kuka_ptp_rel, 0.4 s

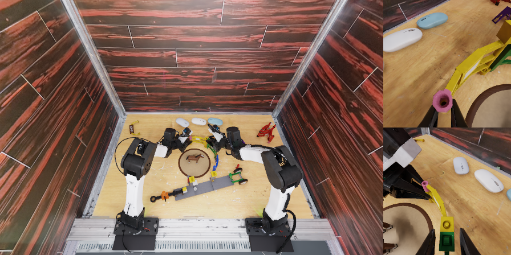R joints 22 110 57 20 -26 -14, 433 -56 105, 55 68 -48, 77 -63 -2, 33. L joints -18 122 62 26 30 20, 461 65 45, 51 -70 -50, -81 -59 0, 14. Camera -114 51 911, 62 0 -78, 0 -100 0

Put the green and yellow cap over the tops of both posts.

R: PTP_REL {A1 -0.06, A2 0.03, A3 0.04, A4 0.19, A5 -0.03, A6 -0.03}
R: GRIP(33.5)
L: PTP_REL {A1 0.11, A2 0.14, A3 -0.23, A4 0.59, A5 0.32, A6 -0.40}
L: GRIP(30.8)
